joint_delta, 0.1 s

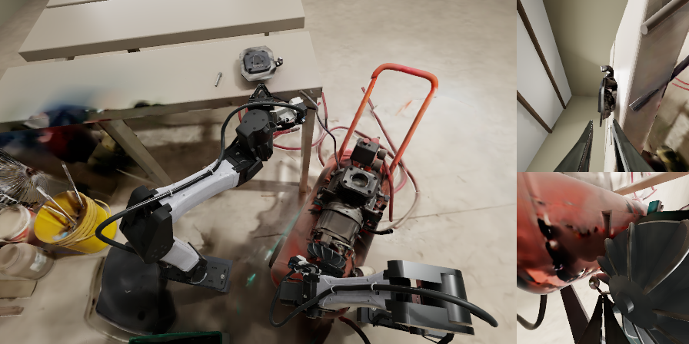R joints 93 102 47 -52 35 25, 84 -100 468, 58 -20 -79, 76 -21 61, 0. L joints -34 88 66 27 -42 91, 446 154 824, 98 17 7, 7 -2 -100, 24. Camera -86 8 1343, 47 18 -87, 20 -98 -9

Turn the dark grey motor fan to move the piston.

R478536496529556493500 L500500500500500500501
